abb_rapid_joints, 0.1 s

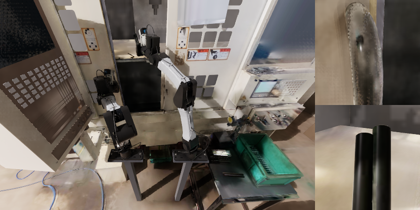R joints 36 111 131 -15 5 0, 465 130 666, 85 52 7, 53 -85 -1, 23. L joints 31 58 44 8 35 4, 344 295 465, 99 -6 -9, -6 -100 0, 12. Camera -408 -1 869, 78 1 -62, 1 -100 0
T_ROB_R: MoveAbsJ [36.3,111.2,130.8,-15.5,4.6,0.5], vmax, fine, tool0;
T_ROB_R: g_MoveTo 22.5;
T_ROB_L: MoveAbsJ [31.3,58.0,44.5,7.6,34.7,3.5], vmax, fine, tool0;
T_ROB_L: g_MoveTo 11.8;

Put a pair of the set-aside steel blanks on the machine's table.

T_ROB_R: MoveAbsJ [36.0,114.0,136.2,-14.9,3.7,-0.4], vmax, fine, tool0;
T_ROB_R: g_MoveTo 0.0;
T_ROB_L: MoveAbsJ [33.7,58.8,45.3,7.2,29.9,2.8], vmax, fine, tool0;
T_ROB_L: g_MoveTo 0.0;
